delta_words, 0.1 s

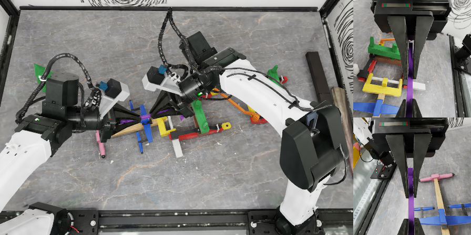R -44 671 270, -80 45 -39, -26 32 91, 7. L -91 672 255, 91 39 15, 28 -32 -91, 6. Camera 853, 2 93 36, 100 -2 0

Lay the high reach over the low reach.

R close 7 L right 0 tipaway 0 close 6
